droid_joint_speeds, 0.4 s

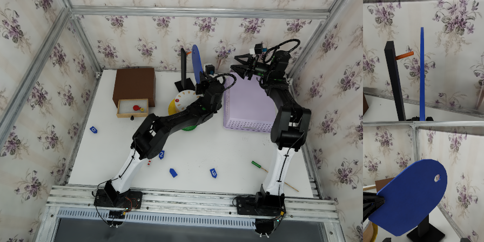R joints -5 131 106 22 -75 -1, 564 -183 278, 34 94 0, 94 -34 -2, 56. L joints -47 135 108 25 -63 0, 520 -37 245, 96 27 -2, 27 -96 -4, 4. Camera -140 16 950, 50 3 -86, 5 -100 -1

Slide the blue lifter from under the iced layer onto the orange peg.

[0.00, 0.02, 0.02, 0.00, -0.02, 0.01, 0.38, 0.00, 0.00, 0.00, 0.01, 0.00, 0.00, 1.00]
